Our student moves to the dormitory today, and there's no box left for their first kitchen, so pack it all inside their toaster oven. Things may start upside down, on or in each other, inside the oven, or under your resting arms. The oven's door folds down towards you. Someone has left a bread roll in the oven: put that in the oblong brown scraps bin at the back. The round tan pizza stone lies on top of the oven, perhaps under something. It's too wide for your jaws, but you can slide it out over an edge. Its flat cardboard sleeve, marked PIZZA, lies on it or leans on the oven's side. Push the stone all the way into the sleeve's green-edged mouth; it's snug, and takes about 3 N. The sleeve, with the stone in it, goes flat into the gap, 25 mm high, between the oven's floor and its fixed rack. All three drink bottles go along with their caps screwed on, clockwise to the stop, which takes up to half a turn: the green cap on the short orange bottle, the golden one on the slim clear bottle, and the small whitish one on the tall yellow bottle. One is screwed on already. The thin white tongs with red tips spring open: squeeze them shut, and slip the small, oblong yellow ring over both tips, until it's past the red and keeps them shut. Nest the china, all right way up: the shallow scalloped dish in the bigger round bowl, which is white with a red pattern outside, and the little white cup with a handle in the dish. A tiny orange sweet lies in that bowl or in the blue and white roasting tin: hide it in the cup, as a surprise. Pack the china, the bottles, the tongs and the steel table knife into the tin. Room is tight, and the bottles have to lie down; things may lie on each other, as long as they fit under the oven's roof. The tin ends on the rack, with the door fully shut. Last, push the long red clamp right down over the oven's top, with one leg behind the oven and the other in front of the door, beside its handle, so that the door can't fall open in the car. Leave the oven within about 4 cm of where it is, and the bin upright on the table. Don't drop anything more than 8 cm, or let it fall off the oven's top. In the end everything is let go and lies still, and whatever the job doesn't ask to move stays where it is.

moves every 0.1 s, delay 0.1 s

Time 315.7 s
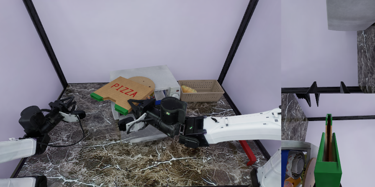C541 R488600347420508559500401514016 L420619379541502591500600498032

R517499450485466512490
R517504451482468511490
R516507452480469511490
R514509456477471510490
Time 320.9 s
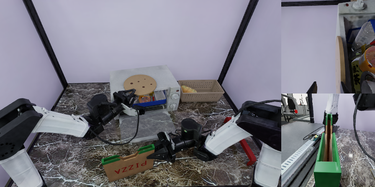C541 R503639318405508469469501595016 L492612382567496574503600502032

L502517504496500503500
L501517504496500503500
L501517504496500503500
L501516503496500503484
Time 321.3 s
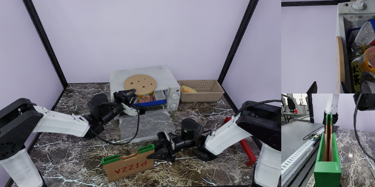C541 R503639318405508469469501595016 L492614383567498574502600501032

L501512501497501502484
L500505500498501501490
hold
hold
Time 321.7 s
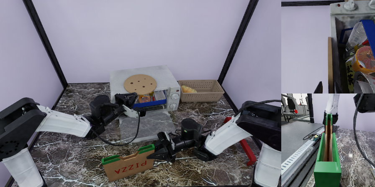C541 R503639318405508469469501595016 L493617383568502574500600498016

L499498500
L499497500500500499493
L499497500501500499493
L499497500501500499495
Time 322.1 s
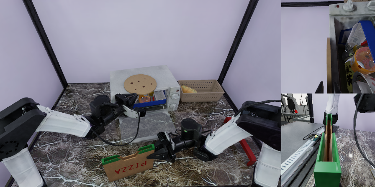C541 R503639318405508469469501595016 L493617383568502573500600498009

L499498500
L499498500
L499497500
L499497500501499499492
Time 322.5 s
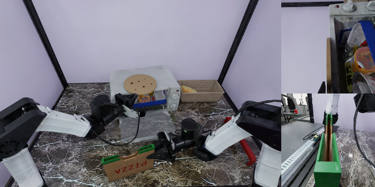C541 R503639318405508469469501595016 L493617383568502573500600498008

L499497500501499499492
L499498500
L499498500
hold
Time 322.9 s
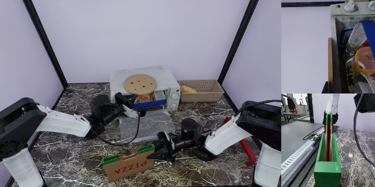C541 R503639318405508469469501595016 L493616383568501573501600499000

hold
hold
hold
hold
hold
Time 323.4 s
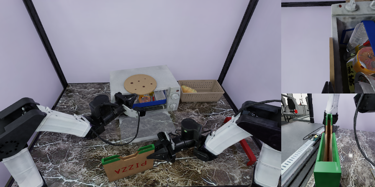C541 R503639318405508469469501595016 L493616383568500573501600499000

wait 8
L494500493
L488498487500500500500
L481500477500501500500
L477499471500503500500
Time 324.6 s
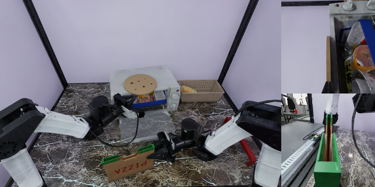C541 R503639318405508469469501595016 L490618380568502574500600498000

L480499483501502500532
L485500497501502500532
L494499504501502499525
L496502504
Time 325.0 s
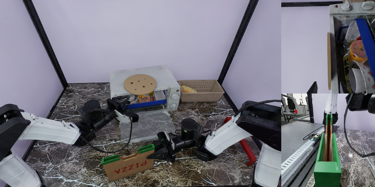C541 R503639318405508469469501595016 L484617377567501574500600498031

L500502500
L502503499
L502504499
L502504499
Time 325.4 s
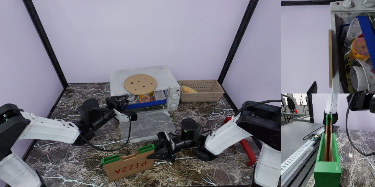C541 R503639318405508469469501595016 L484616377568501573501600499031

L501504500
L500505500
L500505501
L500504500
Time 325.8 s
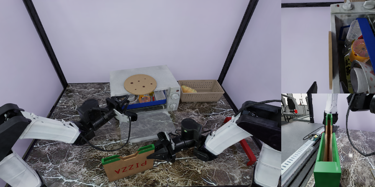C541 R503639318405508469469501595016 L484617377569501572501600499031

hold
hold
hold
hold
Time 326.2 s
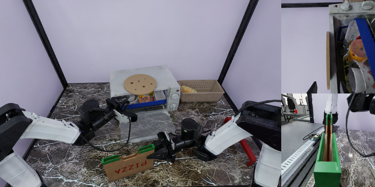C541 R503639318405508469469501595016 L485618377569501572500600498031

L505500507499500501500
L512501515
L517499521
L520493523
L518489520
L515489516
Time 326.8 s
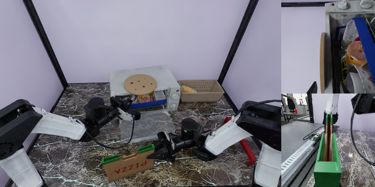C541 R503639318405508469469501595016 L489619382569503572499600497031

L513492514
L512493512
L511493511
L510492511
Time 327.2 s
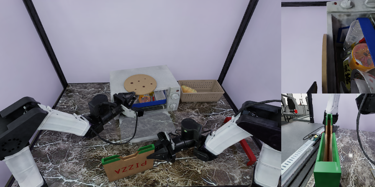C541 R503639318405508469469501595016 L492619385569503572499600497031

L510492511
L510492510501500499500
L508492508
L506493506
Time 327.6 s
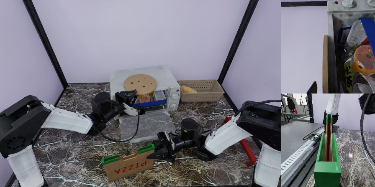C541 R503639318405508469469501595016 L493619387569503572499600497031

L505491504
L504489504
L504489504
L504489504
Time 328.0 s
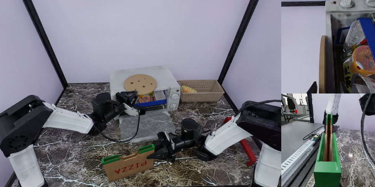C541 R503639318405508469469501595016 L494619388569503572499600497031

L504490503501500499484
L503495502500500500484
L501501501499500501490
hold
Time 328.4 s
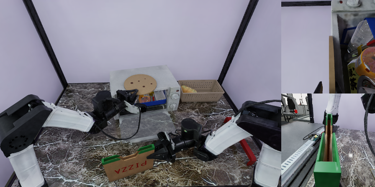C541 R503639318405508469469501595016 L494617389569501572500600498016

hold
hold
L500500500500500500493
L500499500500500500493
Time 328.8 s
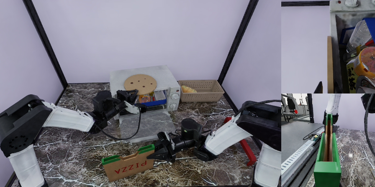C541 R503639318405508469469501595016 L494617389569502572500600498014

L500499500500500500495
L500498500
L500497500
L500497500
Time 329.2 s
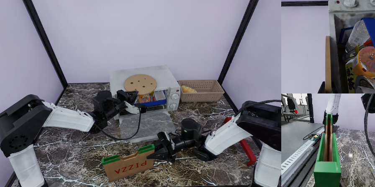C541 R503639318405508469469501595016 L494617389569503572499600497008

L500497500501500499492
L500497500501500499492
L500498499500500500494
L500499499500500500494
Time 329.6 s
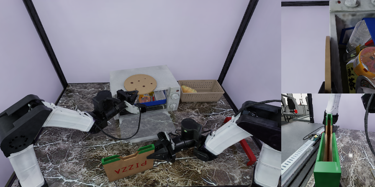C541 R503639318405508469469501595016 L495617389569502572500600497007

L500499499500500500494
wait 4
L500494499498500501494
L499490499497500503494
L499474499497500502494
L498460498
L497456496
L497454494500500498494
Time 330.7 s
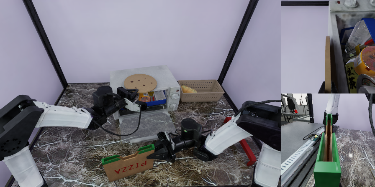C541 R503639318405508469469501595016 L495613389569510572495599491007

L496457490497500497494
L495463486494500496494
L494464479489500495494
L494465472486500494494
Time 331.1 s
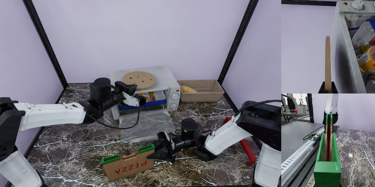C541 R503639318405508469469501595016 L493606386569515571495598483007

L495462465482500492494
L494460461480500491494
L493463456477499491494
L493468453474498491494
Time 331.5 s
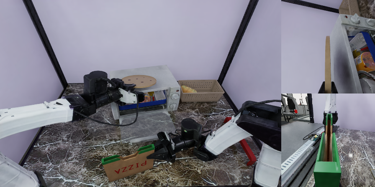C541 R503639318405508469469501595016 L492597375570525567501593464007

L494475449471497491494
L494481446469497492494
L492485445468496493494
L490486445467495494494
